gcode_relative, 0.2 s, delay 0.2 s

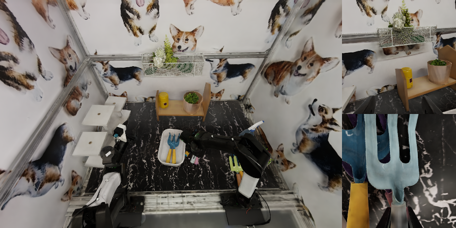R 267 -106 37, 24 -17 -96, -51 -86 3, 20. L 312 258 285, 91 -35 23, -34 -93 -10, 56. Camera -114 66 872, 64 -2 -76, -3 -100 0

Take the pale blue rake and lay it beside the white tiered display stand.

T1 G91 G1 X0.2 Y0.1 Z32.5 A0.0 B0.0 C0.0 S0.0
T2 G91 G1 X0.0 Y0.0 Z0.0 A0.0 B0.0 C0.0 S56.0
